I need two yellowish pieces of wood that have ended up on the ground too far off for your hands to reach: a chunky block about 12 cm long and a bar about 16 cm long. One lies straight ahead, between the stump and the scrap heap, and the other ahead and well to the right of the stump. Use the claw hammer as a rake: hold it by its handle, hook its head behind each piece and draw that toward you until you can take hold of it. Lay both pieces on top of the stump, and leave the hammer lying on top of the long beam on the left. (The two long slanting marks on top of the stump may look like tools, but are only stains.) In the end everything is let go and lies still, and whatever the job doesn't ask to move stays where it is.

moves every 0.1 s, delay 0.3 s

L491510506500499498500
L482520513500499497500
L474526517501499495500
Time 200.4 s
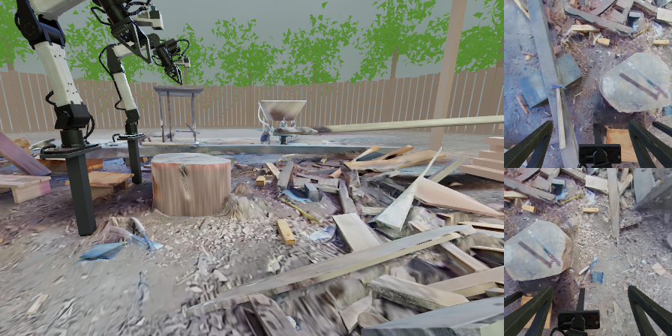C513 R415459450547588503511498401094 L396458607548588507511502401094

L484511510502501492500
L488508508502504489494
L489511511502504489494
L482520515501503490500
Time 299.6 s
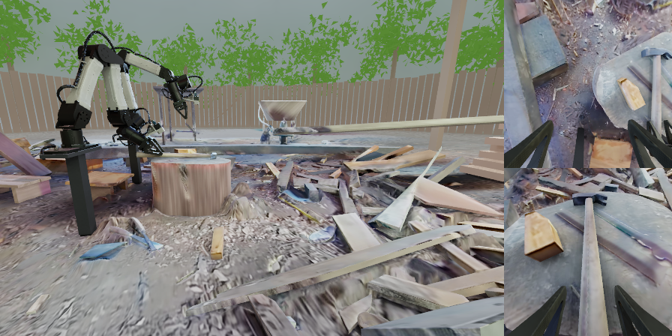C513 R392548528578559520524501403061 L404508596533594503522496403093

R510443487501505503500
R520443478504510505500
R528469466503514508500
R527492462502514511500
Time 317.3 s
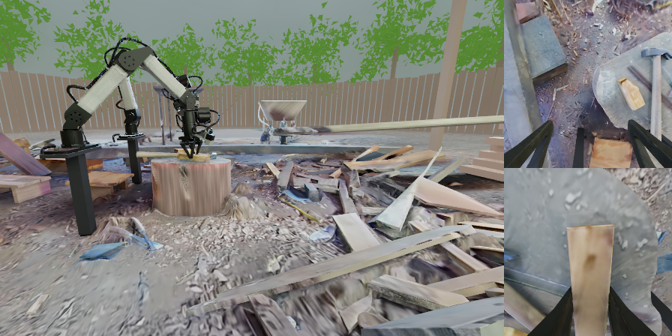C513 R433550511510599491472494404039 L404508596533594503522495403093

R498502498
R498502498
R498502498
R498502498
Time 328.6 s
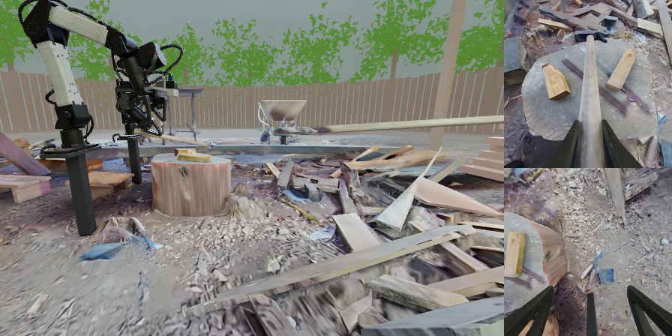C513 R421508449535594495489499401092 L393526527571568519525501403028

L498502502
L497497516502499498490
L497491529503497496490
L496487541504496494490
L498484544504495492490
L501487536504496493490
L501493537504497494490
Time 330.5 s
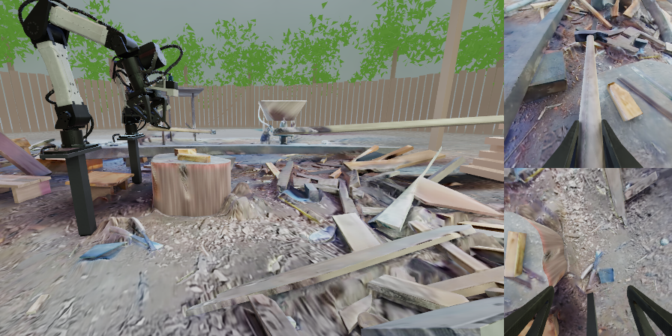C513 R421508449534594495489499401092 L386521579576557532538503407028

L507500521497511499490
L509498519497513499490
L511497517497516498490
L514494514497518497490
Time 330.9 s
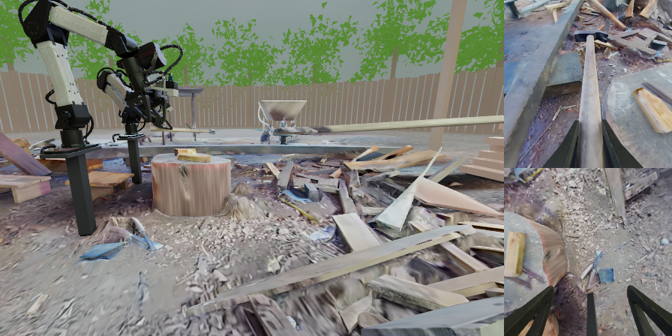C513 R421508449534594495489499401092 L382523596573556539545505411028

L517493512496521496490
L521489509496524493490
L528483508496526489490
L536474510498528483490
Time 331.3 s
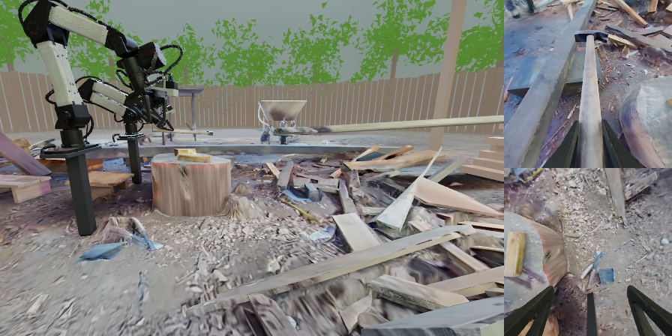C513 R421508449534594495489499401092 L377526612564561547553509416028

L544464514500529478490
L550454521504529472490
L549451526506528472490
L547451531508526473490
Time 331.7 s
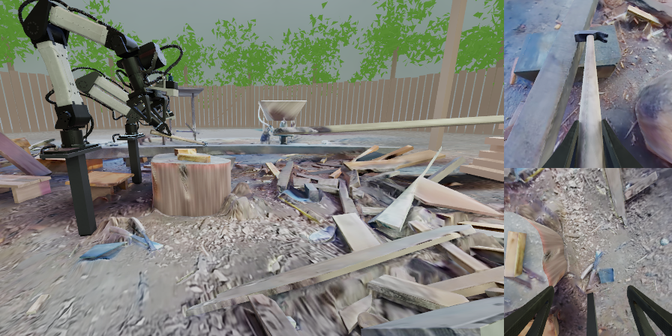C513 R421508449534594495489499401092 L370535622555572542555506417028

L545452536509525474490
L543452539510524475490
L541453542511524475490
L540455543512523475490
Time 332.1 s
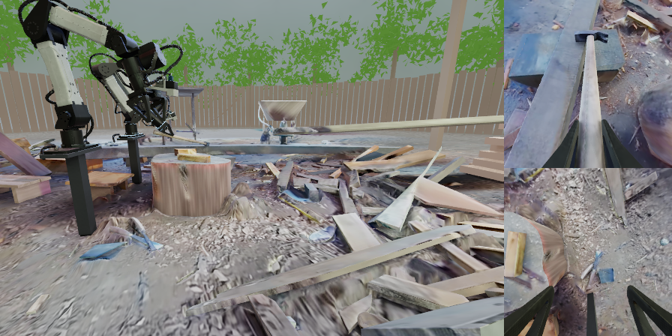C513 R421508449534594495489499401092 L371535633559571538554500416028

L540456542512523475490
L540462541512524475490
L539469540512524475490
L539471534512524475490
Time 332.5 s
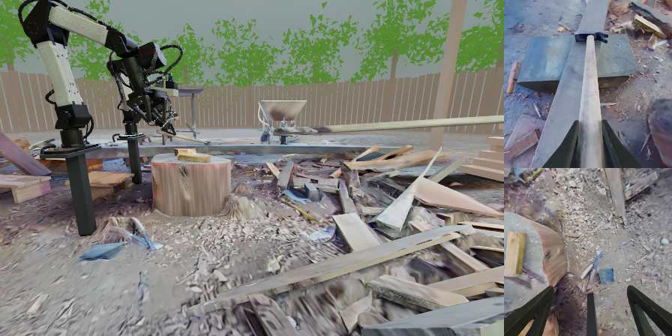C513 R421508449534594495489499401092 L370535647559571538555500416028

L539482524511523476490
L538493515509523478490
L537493508508523478490
L534499500506522480490
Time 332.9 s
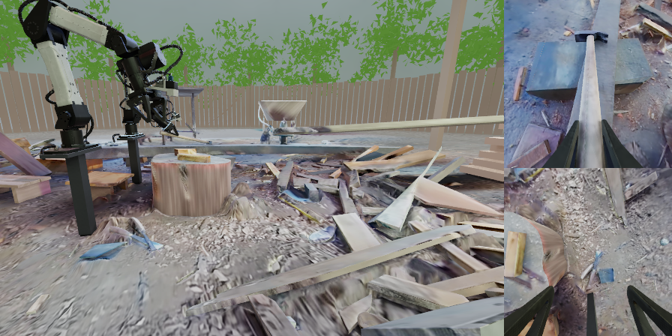C513 R421508449534594495489499401092 L370538660561569540554501416028

L531503494505520482490
L530507490503520483490
L529504488501519484490
L527504486500518485490
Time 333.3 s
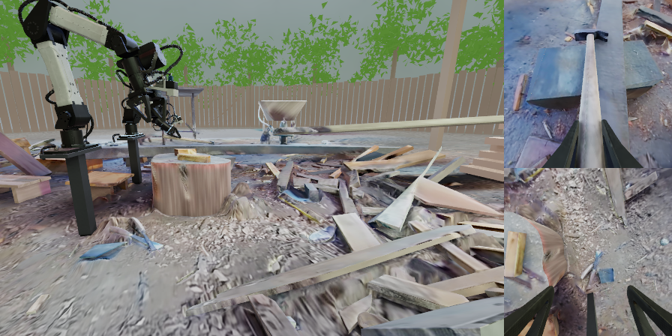C513 R421508449534594495489499401092 L372543665564565541551504414028

L525505484499518486490
L524507483498517486490
L523505482497517487490
L523505481497517487490
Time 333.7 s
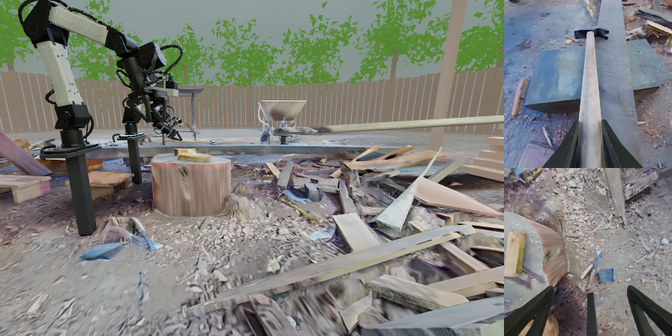C513 R421508449534594495489499401092 L373546666566562542550506414028

L522506480496517487490
L522507480496517487490
L522508480496517487490
L522506479496517488490
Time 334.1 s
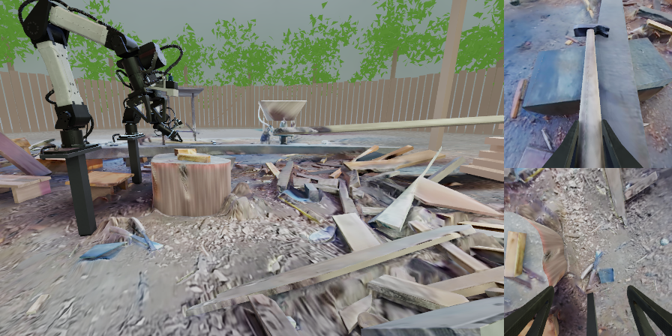C513 R421508449534594495489499401092 L374549667566561543550507413028

L521504478496517488490
L521502478495517488490
L521502478495517488490
L521502478495517488490
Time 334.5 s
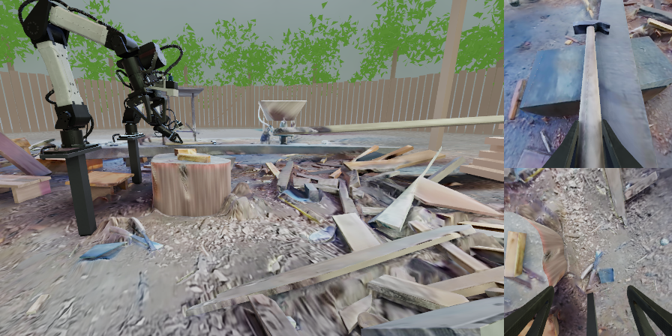C513 R421508449534594495489499401092 L374551667567561543549507413027

L521502478495516488490
L520502477495516488490
L519502476494516489490
L519502476494516489490
L519502476494516489490
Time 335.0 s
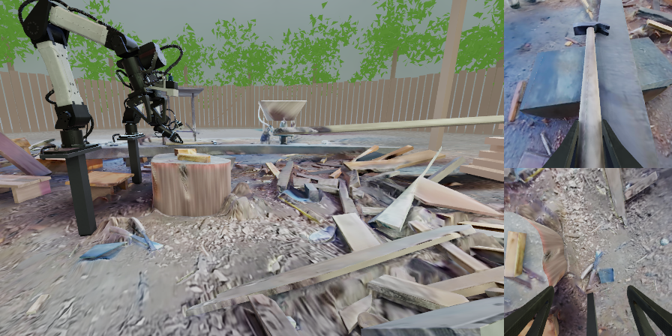C513 R421508449534594495489499401092 L374551668568560543549508413027

L519502475494516489490
L518502475494515490490
L518502474493515490490
L517502474493515491490
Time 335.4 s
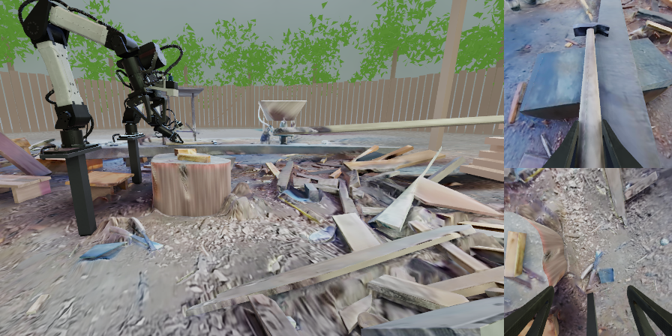C513 R421508449534594495489499401092 L375551668569559543548508413027

L500500500500500500490
L500500500500500500490
L501500498
L501500498
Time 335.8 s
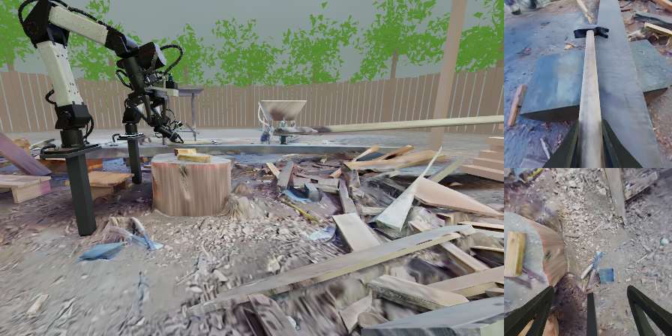C513 R421508449534594495489499401092 L375551669570557543547508412027

L501490498
L501479498500501498490
L501470497
L501462497500502496490
L506465490499505493490
L510470485498509490490
L514473481497512487490
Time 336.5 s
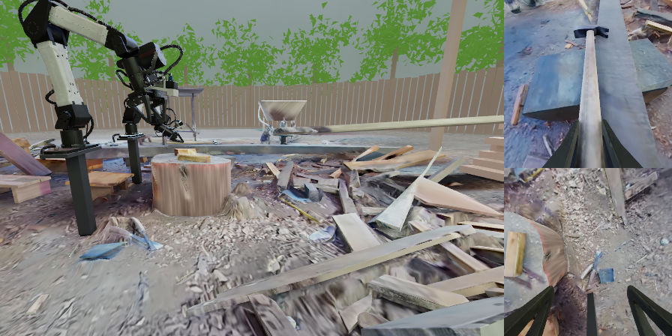C513 R421508449534594495489499401092 L374548669566561544548510413027

L517475479497513486490
L518476477496515485490
L520477474496516485490
L522477472495517484490
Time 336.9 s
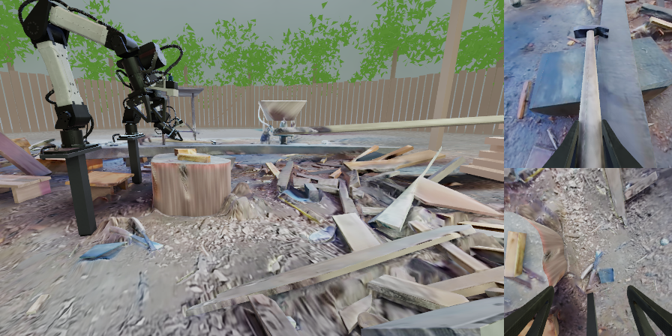C513 R421508449534594495489499401092 L373546669565563543549509413027

L523478470495518484490
L523478471495518484490
L523477471495518484490
L522477472495517484490
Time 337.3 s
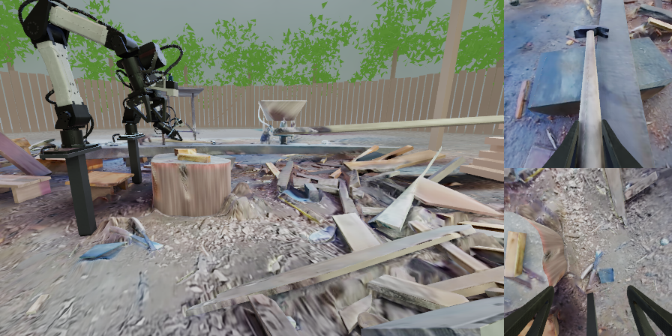C513 R421508449534594495489499401092 L373546668565563542548508413027

L522477474496516484490
L522477475496516484490
L522477475496516484490
L521477476496515485490
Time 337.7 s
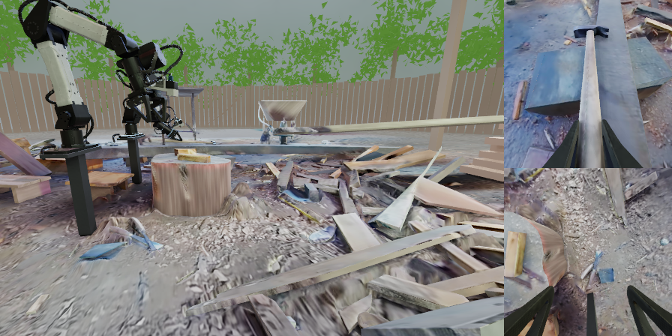C513 R421508449534594495489499401092 L373546667566563541547507412027

L520478478497514485490
L519481481498513486490
L518483484499512487490
L516485487499510488490
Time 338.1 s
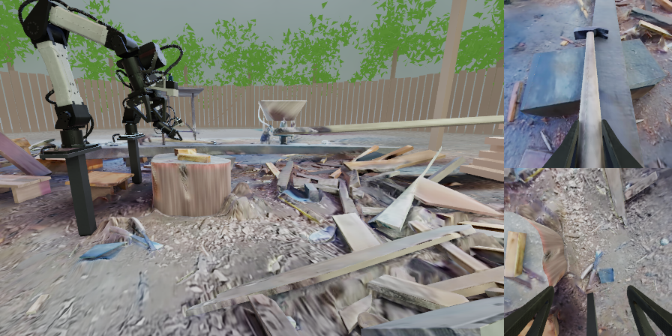C513 R421508449534594496489499401092 L374545665569562537544503411027

L514486490500509489490
L512487492500508491490
L511488495501507492490
L509488500502505493490
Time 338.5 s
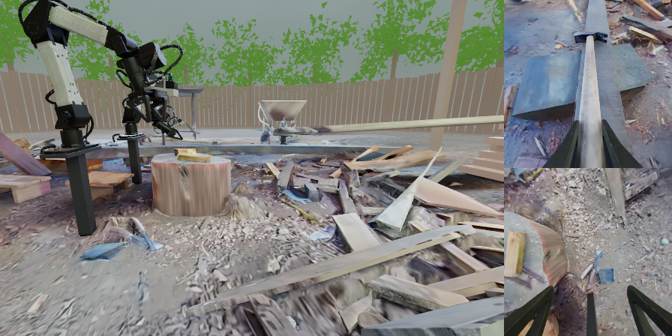C513 R421508449534594496489499401092 L376544662573560532541500409027

L507489503503503495490
L505491504504502496490
L504492506504501497490
L503493507504500498490
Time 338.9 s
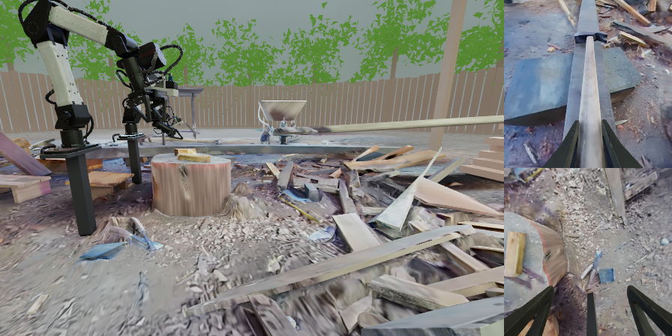C513 R421508449534594496489499401092 L378543660578557527536495407027

L502495507503500499490
L501496506
L500498505
L500498505
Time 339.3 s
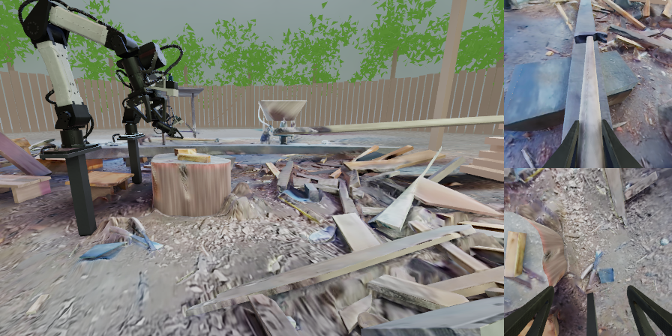C513 R421508449534594496489499401092 L379542660579555527535496406027

L500498505
L500498504
L500499503
hold
hold
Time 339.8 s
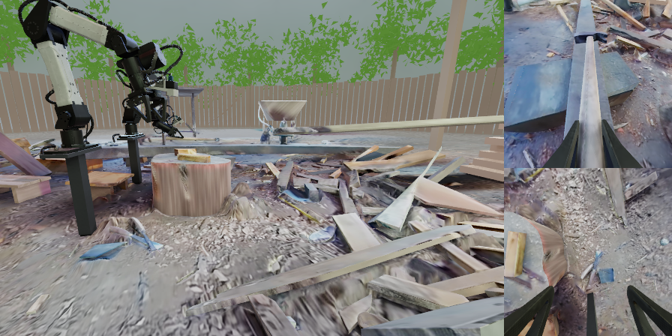C513 R421508449534594496489499401092 L379541661579554528535497406027

hold
L499508501500498500490
L499515501500497500490
L499518500500497500490
L498523497498497501490
L497524495497497502490
L497523495497497502490
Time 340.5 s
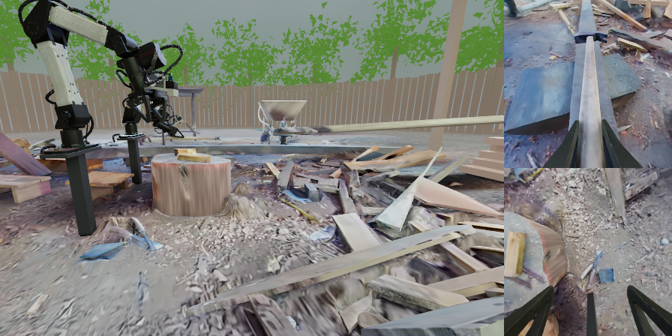C513 R421508449534594496489499401092 L379541662580552530535500406027

L497520495497498502490
L497520495497498502490
L497520495497498502490
L498519496497498502490
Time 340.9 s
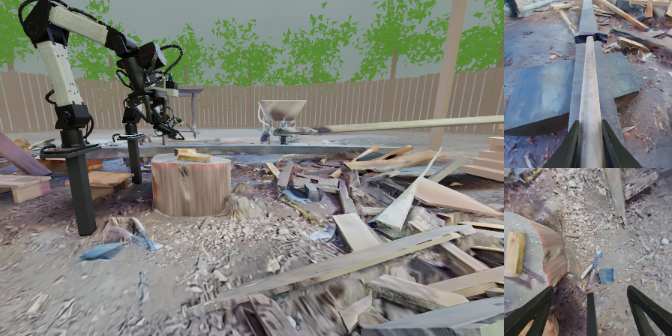C513 R421508449534594496489499401092 L379545662580552530535499406027

L497519496497498502490
L498517496497498502490
L498515497498498502490
L498513497498498502490
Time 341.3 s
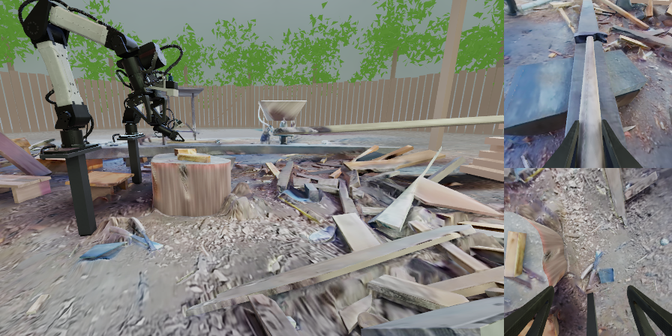C513 R421508449534594496489499401092 L379547662580552530535499406027

L498512497498498502490
L498512496497498502490
L497513496497498502490
L497512496496498502490
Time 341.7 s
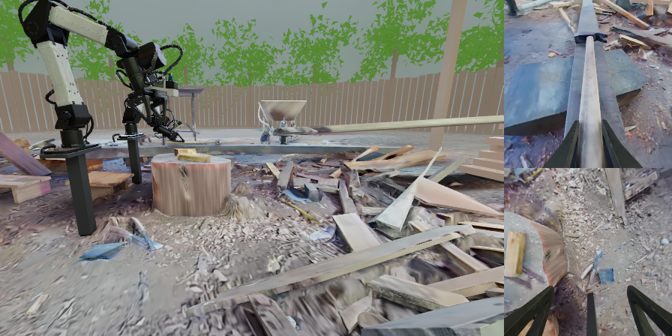C513 R421508449534594496489499401092 L379548662580552530535500406027

L498508497497498502490
L498506497498498502490
L498506497498498502490
L497506497498499502490
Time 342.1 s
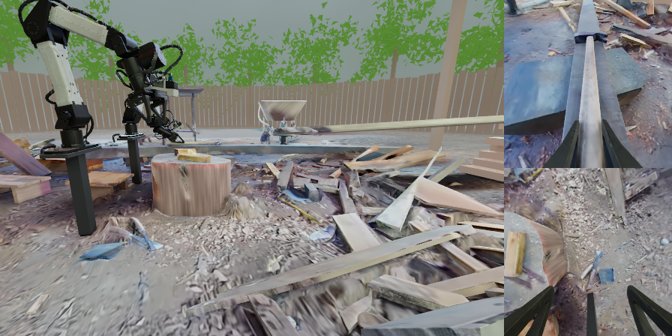C513 R421508449534594496489499401092 L379550662580552530536499407027

L497505496497499502490
L497505496497499502490
L497505497497499502490
L497505497497499502490
